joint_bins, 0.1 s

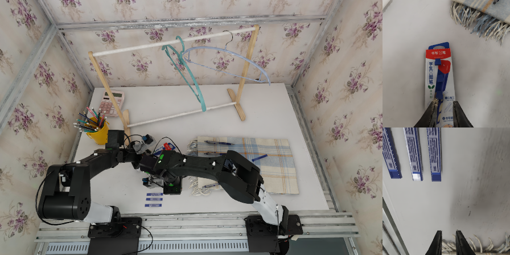R joints 69 125 97 -64 0 -21, 145 76 44, -1 -4 -100, 100 1 -1, 18. L joints -2 85 33 -10 37 47, 292 193 56, 37 -61 -71, -85 -52 1, 20. Camera -129 -7 923, 54 1 -84, -1 -100 -2

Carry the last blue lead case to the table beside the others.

116 113 109 132 128 113 48 129 123 128 117 135 140 55
